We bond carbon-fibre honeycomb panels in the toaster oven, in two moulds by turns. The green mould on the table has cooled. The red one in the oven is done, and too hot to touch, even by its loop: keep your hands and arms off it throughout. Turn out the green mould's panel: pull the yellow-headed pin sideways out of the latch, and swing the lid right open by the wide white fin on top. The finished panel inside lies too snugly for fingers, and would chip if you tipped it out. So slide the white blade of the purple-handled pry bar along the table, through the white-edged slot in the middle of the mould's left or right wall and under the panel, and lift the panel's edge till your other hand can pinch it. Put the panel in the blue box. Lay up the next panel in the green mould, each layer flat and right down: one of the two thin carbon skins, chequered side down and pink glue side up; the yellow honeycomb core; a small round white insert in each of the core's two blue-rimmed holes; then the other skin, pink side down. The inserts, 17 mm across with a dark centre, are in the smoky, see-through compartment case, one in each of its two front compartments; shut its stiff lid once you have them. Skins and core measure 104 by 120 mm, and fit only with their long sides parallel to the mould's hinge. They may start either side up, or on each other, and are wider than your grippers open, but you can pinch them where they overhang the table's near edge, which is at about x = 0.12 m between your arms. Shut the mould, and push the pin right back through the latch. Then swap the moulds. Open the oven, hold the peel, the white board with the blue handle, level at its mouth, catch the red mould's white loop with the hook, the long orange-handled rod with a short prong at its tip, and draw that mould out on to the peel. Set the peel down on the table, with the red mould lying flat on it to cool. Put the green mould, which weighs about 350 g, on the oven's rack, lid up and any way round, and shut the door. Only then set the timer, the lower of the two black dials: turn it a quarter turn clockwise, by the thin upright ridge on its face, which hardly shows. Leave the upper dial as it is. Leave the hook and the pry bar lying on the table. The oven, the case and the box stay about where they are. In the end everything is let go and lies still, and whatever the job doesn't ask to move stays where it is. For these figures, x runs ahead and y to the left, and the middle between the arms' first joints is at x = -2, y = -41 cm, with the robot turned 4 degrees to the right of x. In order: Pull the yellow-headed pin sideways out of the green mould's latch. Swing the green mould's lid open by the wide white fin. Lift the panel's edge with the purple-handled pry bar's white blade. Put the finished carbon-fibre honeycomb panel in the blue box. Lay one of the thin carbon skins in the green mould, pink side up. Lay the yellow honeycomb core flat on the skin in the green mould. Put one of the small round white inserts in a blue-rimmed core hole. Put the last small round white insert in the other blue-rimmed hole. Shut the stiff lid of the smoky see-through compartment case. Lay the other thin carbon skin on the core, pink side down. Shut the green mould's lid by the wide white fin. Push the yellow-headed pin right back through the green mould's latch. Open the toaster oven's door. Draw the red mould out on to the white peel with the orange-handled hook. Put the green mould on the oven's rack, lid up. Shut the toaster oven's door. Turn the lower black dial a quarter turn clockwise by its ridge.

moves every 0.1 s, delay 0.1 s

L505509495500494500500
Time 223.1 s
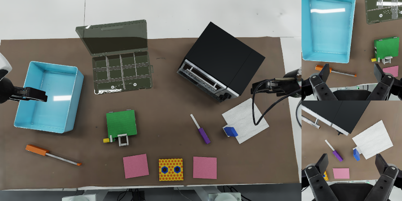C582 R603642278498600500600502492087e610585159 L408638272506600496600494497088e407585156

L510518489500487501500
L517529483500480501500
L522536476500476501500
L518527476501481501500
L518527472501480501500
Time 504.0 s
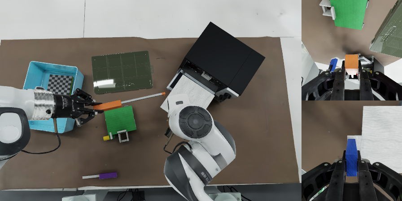C582 R531677254503600500558498581019e599585158 L460659267566575504475517595025e409584147

R505520518 L543506504497493501490
R502515515 L547508507497492501490
R501512514 L541508506497493501490
R500510513 L542508506497493500490
R499510513 L544508506497493500490
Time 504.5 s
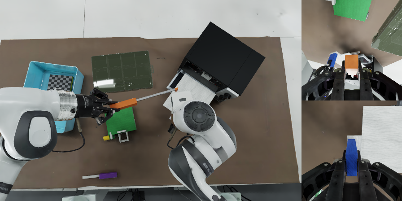C582 R533681256503600500558498581019e599586161 L474660268564576507468518593025e412584149

R499509513 L548507507497493500490
R499509513 L542505507497494500490
R499509513 L544506507497494500490
R499509511 L545507508497493501490
R498507507 L548509508497493501490
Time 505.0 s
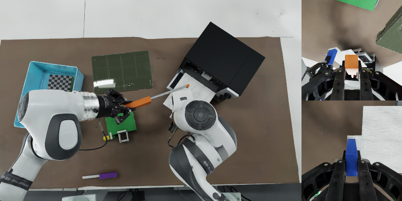C582 R534682258502600501559498581019e600586161 L489663269563577509462520590025e414585152

R497504504 L542508507497494502490
R497500502 L538509506497495502490
R497496501 L531509506498496503490
R498495500 L527508506499496503490
R498496499 L524507506499496503490
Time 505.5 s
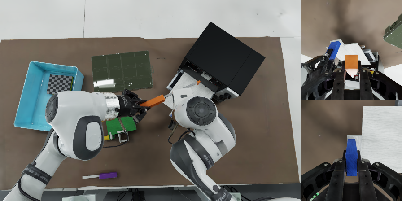C582 R534684260500600500559500581019e600587164 L503665270563577511456523587025e417586156

R499497498 L522506505499497503490
R499499497 L519505504499497503490
R500499497 L516504505499498503490
R501500497 L514504505500498503490
R502500498 L514504505500498503490
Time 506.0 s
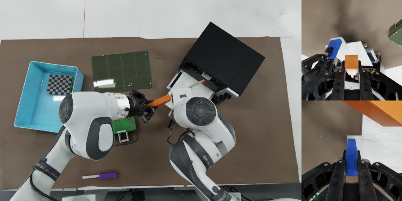C582 R533683260500600501558499581019e600587164 L509667270562578512454524585025e419587159

R502499499 L513504504500498502490
L512503503
L510503503
L508502504
L507502504
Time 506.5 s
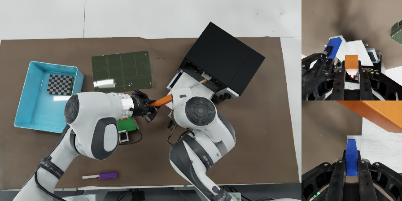C582 R533683259500600500558500581019e600587164 L511668270562578512453524585025e420588160

L506502504
L506502503
L506502503
L506501503
L505501503
L503501502
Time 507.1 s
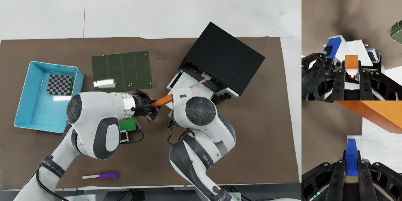C582 R533683259500600500558500581019e600587164 L513668271561579513452523585025e420588161

L501501502
hold
hold
L498499500
L498499499
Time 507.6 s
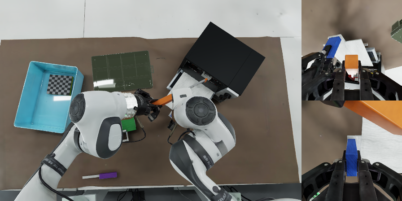C582 R533683259500600501559499581019e600587164 L513668272560579513452523584025e421588162

L498499499
L498500499
L498500499
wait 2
L499499498
L500499498
R502502502 L504500501500499500490
R504504506 L509500504499498500490
R508505511499500499490 L517500509499496500490
R510507516 L523500514499495500490
R509507517 L529502518499494499490
R506508518 L531504521499494498490
R501508515 L524505518500496498490
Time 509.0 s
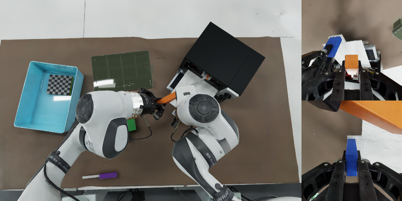C582 R538683263503600502560497580019e600587164 L519667274559579516447524581025e422589164

R498507511 L516504515
R496506508498499502490 L508503511
R495506506 L504501508
R495505506 L503502506
R495505506 L502504505
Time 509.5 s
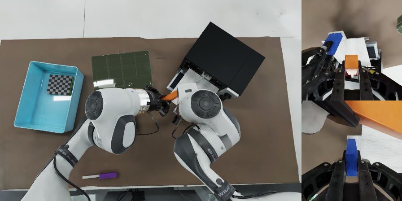C582 R538684264502600501560498580019e601588167 L523668276559579517446524580025e424591168

R496505505 L502511505
R496505504 L502518504
R497503502 L502522503
R498501500 L503524502
R499498499 L503518500
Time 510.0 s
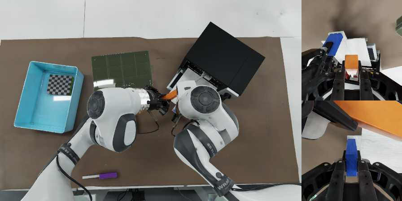C582 R537686266501600500560500580019e601589169 L522672278559579517445524580025e424592169

R500497498 L502511499
R501498498 L499505497
R502499498 L496502496501502499490
R503499499 L490502493500503499490
R503499499 L483501489500504499490
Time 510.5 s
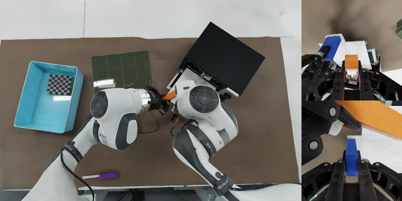C582 R536685266501600499559500580019e601589170 L523676278558579517445524580025e425593171

R503499499 L477501486499506498490
R502499498 L472500481499506499490
R502499498 L469500478498507499490
R501499498 L469499475498507499490
R502499498 L470499473498507499490
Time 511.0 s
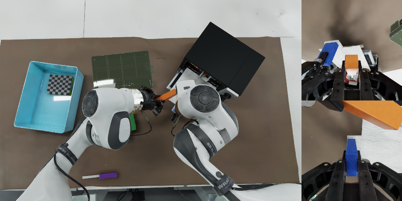C582 R537685266501600499559500581019e601589170 L516677277559579515449523583025e423592169

R501499498 L470499473498507499490
R501500498 L471499473498507499490
R501501498 L471499474498508498490
R501501498 L470499475499508498490
L470498476499508498490
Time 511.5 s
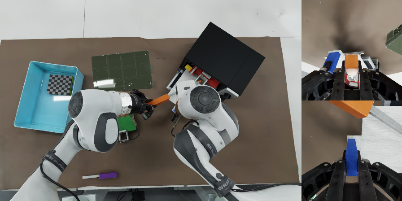C582 R537685266501600500559499581019e601589169 L506677272560580509456523587025e419589164

L470498477499509498490
L470498478498510498490
L470498479498510498490
L471498480498511498490
L472498481499511498490
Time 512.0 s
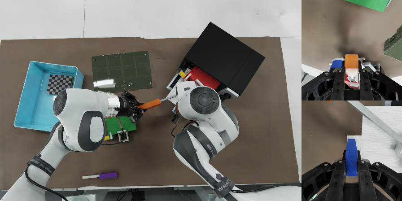C582 R537685265502600500559499581019e601588169 L497678268560580504464523590025e417587161

L473497481499511498490
L480497483499508498490
R499500502 L481497484499507498490
R499500502 L483498484499507498490
R499500502 L483498483499507498490
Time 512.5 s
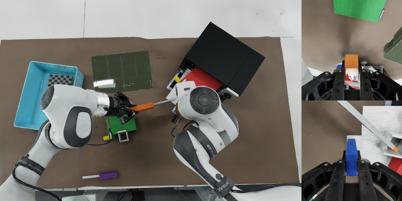C582 R537685265502600500559499581019e601588169 L489678266560580498472524593025e415587160

L484498484499506498490
L485498485500506499490
L486498485500506499490
L486498484499506499490
L486498484499506499490
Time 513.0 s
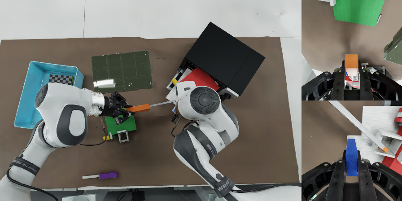C582 R537685266501600500559499581019e601588169 L485678265561579495477524594025e414587160

L486498484499506499490
L489498485499505499490
L491498486499504500490
L493498487500503500490
L494498487500503500490
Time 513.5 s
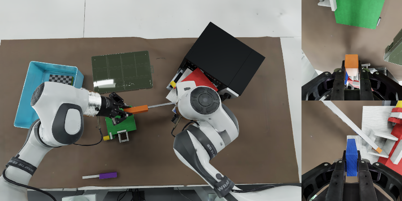C582 R537685266501600500559499581019e601588169 L483678265561579493479524595025e414587160

L494498487500503500490
L494499487500503500490
L494499488
L496499491
L498499495
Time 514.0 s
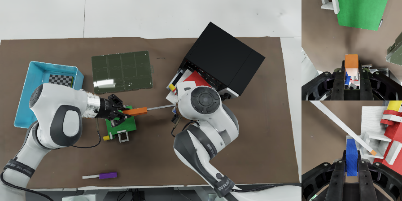C582 R537685265501600499560500580020e601588169 L482678262561579492481524595025e414586158

R501499502 L499499497
R502499503
R502499503
R503499503
R503499503
R503499503 L501497500
R503499503 L501495501
R503499503 L502488503
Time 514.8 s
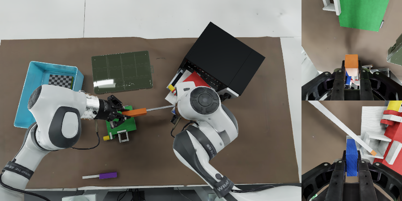C582 R537685265500600499559500580020e601588169 L482678261561579492482524595025e413586157

R503499503 L503481505
R503499503 L499476510
R499499501 L496474516
R495498498 L489478523
R494499498 L483482528
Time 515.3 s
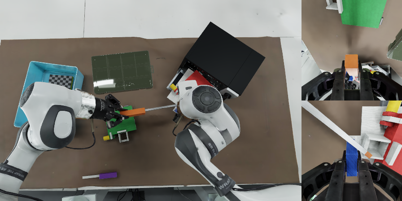C582 R539685266501600500560499580019e601588169 L479671262561579491484524596025e413586156

R493498496 L472488523499499500490
R492498494 L463494519
R492498493 L464499516501499499490
R491497490 L463502509502500499490
R490495487 L463503501502502499490
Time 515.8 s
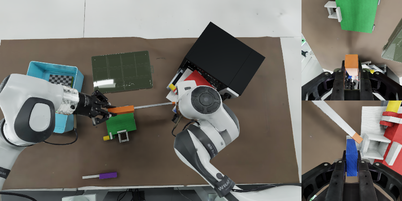C582 R538685266501600500559499581019e601588169 L467668264562578489487525596025e411585156

R489494484 L461503495503502499490
R491494485 L468503495
R490492480 L467504492503501500490
R490492475 L466505488503502500490
R488491470499504499490 L462506486503503499490
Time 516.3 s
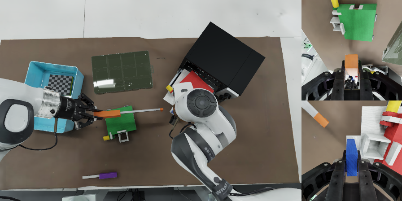C582 R534684264501600501557499582019e601588168 L454668259564576486493523597025e409585153

R491493470499504499490 L469506490
R491493464499506499490 L467506490503501500490
R490494459499507499490 L466507488503501500490
R489494454499507499490 L463508486503502500490
R492495458499507499490 L469507490
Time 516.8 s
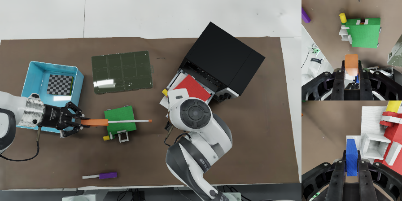C582 R529681256501600501558498582019e599587162 L440670250565574484501521598025e407584148

R493494457500507498490 L467508490503501500490
R495494456500508498490 L466509489503502500490
R494495453500508498490 L462510486503503500490
R496496458500508499490 L468509490
R502496458500508499490 L467509490503501500490
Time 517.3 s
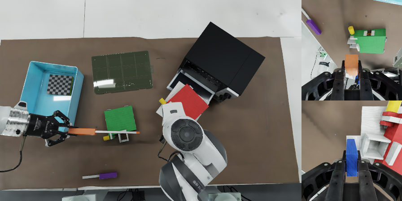C582 R525680246502600502560497580019e597585154 L428672243566573482507519598025e405583145

R508496459500509499490 L466510490503502500490
R512497458500509499490 L461511488503502501490
R513497464500509499490 L467510492502501501490
R520498464500509499490 L465511492502501501490
R526498464500510499490 L464512492502502501490
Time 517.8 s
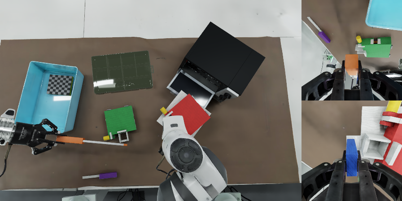C582 R526679235503600502564497577019e596583142 L415675234568571480513516598025e404583143

R532498463500510499490 L459514490503503501490
R529498467500509499490 L465513494
R531497466500508500490 L463514495502501501490
R532497465500508501490 L462516496502502501490
R536498463500508501490 L457519495501503501490
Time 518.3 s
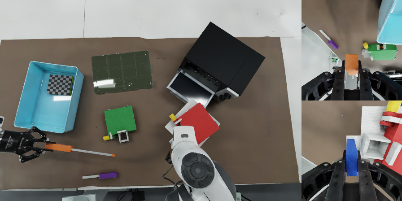C582 R533679228504600502570496571019e596584130 L404678227568570479518512598025e402583142

R531498468500507501490 L463518499
R532499470500506501490 L460520501500502501490
R533500472500506501490 L457522502500503501490
R536501473500506502490 L452523502501504501490
R530501476500505502490 L457520506500503502490
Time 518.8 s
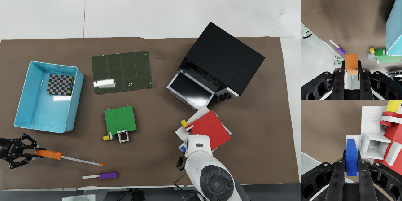C582 R545680221505600502575495566019e598586117 L390683220569569477524508597025e399584145

R532502480500505502490 L455520507500503502490
R533503483500505502490 L453522508499503502490
R536505485499506502490 L448524507499504502490
R529504486499505503490 L455522509499503502490
R531505490499505503490 L455528510499503502490
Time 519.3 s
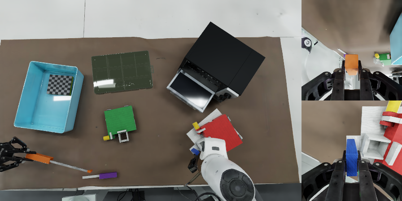C582 R556681220506600502578494562019e599587111 L378687217570568476528505596025e395585151

R533506493500504502490 L456533511499503502490
R537507496500505502490 L454539510499504503490
R532505497501504502490e504506485 L460535511498503503490
R537506500502504502490e503505486 L462540512498502504490
R542507502502504501490 L463545513498502504490
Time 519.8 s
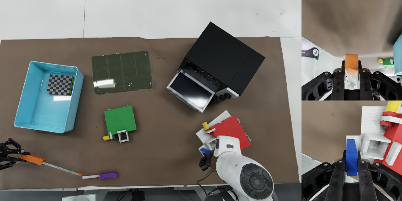C582 R567684220504600500581497559019e600588109 L367695215571566475532503595025e390588159

R543508502502504500490 L464546513499502505490
R548509502502505500490 L470543513499502505490
R549509502502505499490 L476537513498501505490
R547508502502505499490 L481530513498501505490
R545511506502505499490 L484527514499500506490
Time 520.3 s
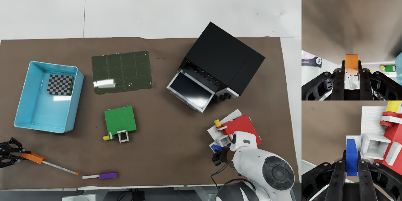C582 R583687224503600500584497555019e600588110 L361706214571565473534503594025e385593167

R543514511502505500490 L485526514499500506490
R541517515501504500490 L486527514499500506490
R536521523500504500490 L487526514499500506490
R531524530499503500490 L487526514499500505490
R526526536499503500490 L488526514499500505490
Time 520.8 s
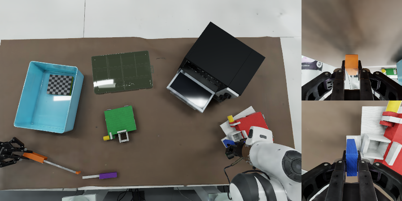C582 R598692230505600503586494551019e600586116 L360710214571565472534503594025e383594169

R518521531 L489523514499500505490
R516521531498502501490 L489521515499499505490
R516523530498502501490 L489518515500499506490
R512523523 L489516516500499506526
R508524514 L489516515500499505526
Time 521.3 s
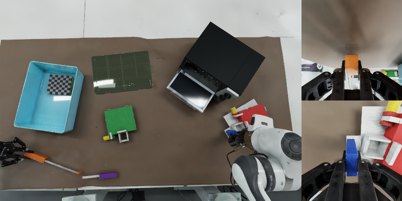C582 R605700241505600502587494549019e601583130 L360712214571565472534503594025e383595171

R503523507 L490515515500499505526
R501522502 L492514514499499504518
R500514500 L492507512499499503500
R501509499 L493499510
R501505498500502500515 L490489509
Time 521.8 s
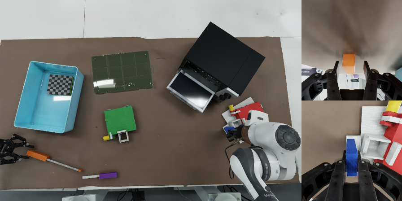C582 R605707243504600501587496550019e603582138 L357715217568568472535504594051e382596173

R501503498500502500515 L489481507
R501502498500502500515 L489478505
R501503496499502500508 L490478502
R501504494 L491482499
R501504494 L492484497
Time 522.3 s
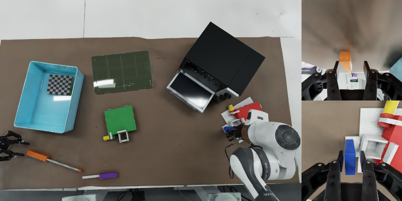C582 R605706244504600502587495550034e603582139 L353710221567569473535503594051e382597174

R500504494 L493486496
R499504494 L493487496
R499503495 L493487496
R499502496 L494488496
R499501498 L495490495
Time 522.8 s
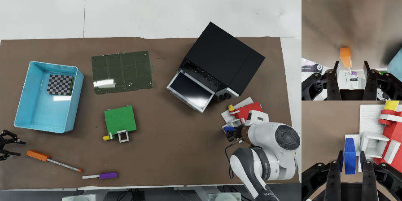C582 R606707243504600501587496549034e603582139 L352707222567569473534503594051e381597173

L496492494497499499500
L497494493497499499500
L497495493497499500500
L497496493
L497495493
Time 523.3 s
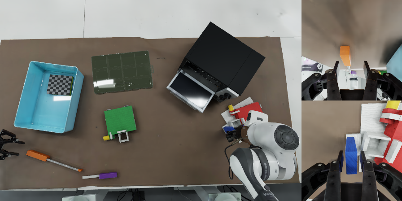C582 R606707242504600501587496549034e603582139 L351706222567569473534503594051e381597174

L497496493
L498497495
L499498496
L500499498
hold
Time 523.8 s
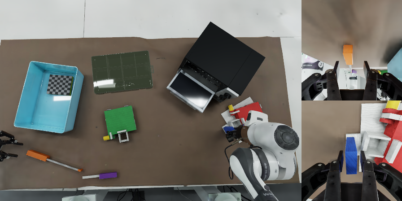C582 R606707242504600501587496549034e603582139 L350705221568568472533505594051e381597173

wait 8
R499495500
R499491500
R499480500
R499470500
R500461500
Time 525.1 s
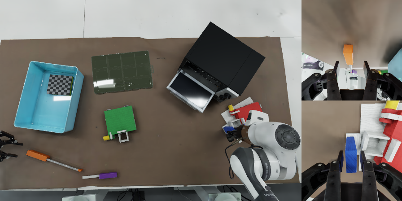C582 R606706242505600500587496549034e603582138 L350705221568568472533505594051e381597173

R500457500
R491463501502495498500
R482472502503489496500
R470483503504482492500
R463490504504476489500
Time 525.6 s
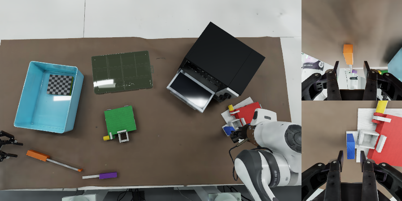C582 R602692244509600503584491553034e601583131 L350705221568568472534505594051e381597173

R460494505504474487500
R460494507505473487500
R460495508506472487500
R460495509506472487500
R460495508506472487500
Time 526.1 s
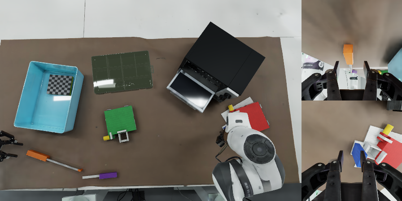C582 R589691244522597511564477573034e598584128 L351705221568568472534505594051e381597173

R459496508506472487500
R458497508505472487500
R457497508505472488500
R455499508505472488488
R453500508504472488488
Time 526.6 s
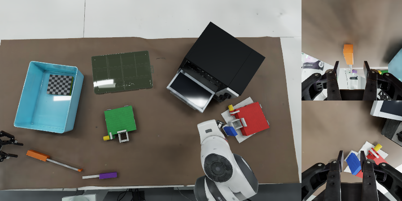C582 R573690245534590528530461587034e595584127 L351705220568568472533505594051e381597173

R451502507503472488488
R449504507503472488500
R447506507503472489500
R446507506502472489500
R445508505502473490500
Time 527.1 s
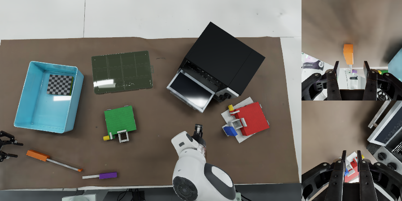C582 R558689246539580546492454588022e593584128 L351705220568568472533505594051e381597173

R444508505502474490500
R444509504502474490500e503497535
R444510503502474490500
R445511501502475490500
R444512499501475489500
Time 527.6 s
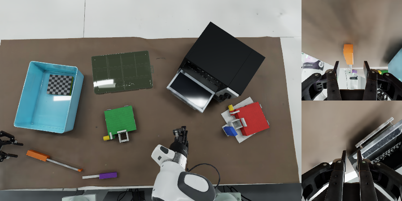C582 R542690246535571561459453578022e592584134 L351705220568568472533505594051e381597173

R443513497501475489500
R443513496501475489500
R443514495501475490500
R443515494501476490500
R443516492501476489500
